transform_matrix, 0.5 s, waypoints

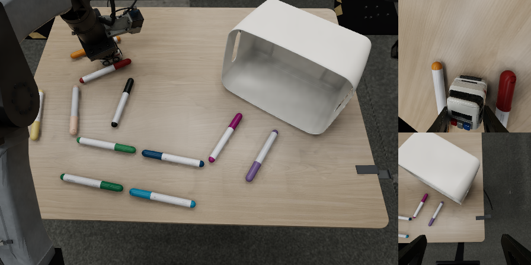R 278 -277 314, 47 1 -88, -2 -100 -2, 92. L 531 247 36, 32 4 -95, -83 -46 -30, 40. Camera 45 -12 567, 44 3 -90, 3 -100 -2
right matrix: 0.883 -0.018 0.469 0.278 -0.024 -1.000 0.007 -0.277 0.469 -0.017 -0.883 0.314; gripper: 0.092
left matrix: 0.450 -0.833 0.323 0.531 -0.886 -0.463 0.042 0.247 0.114 -0.305 -0.946 0.036; gripper: 0.040

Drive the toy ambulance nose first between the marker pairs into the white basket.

left matrix: 0.835 -0.490 0.249 0.465 -0.543 -0.807 0.233 0.350 0.086 -0.330 -0.940 0.037; gripper: 0.000
